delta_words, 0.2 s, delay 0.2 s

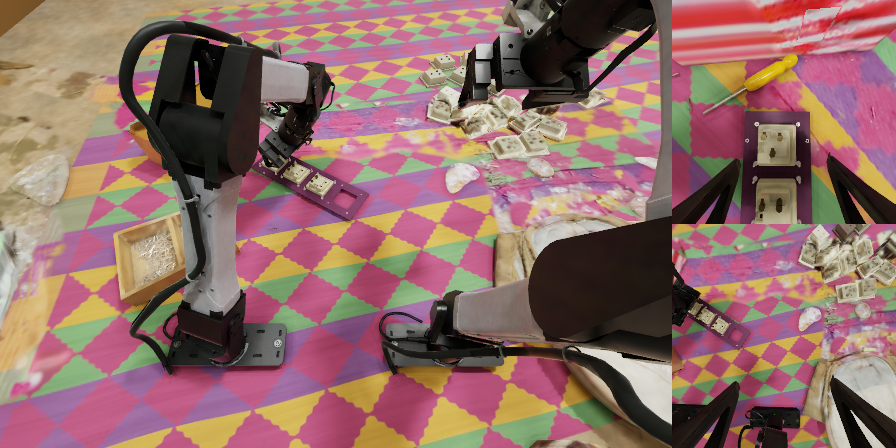R 231 249 365, -3 89 46, 100 2 3, 92. L -137 506 531, -44 85 29, 52 -2 85, 87. Camera 560, 1 85 53, 100 -1 0

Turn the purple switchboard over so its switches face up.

L left 14 down 22 near 3 tipnear 2 open 1
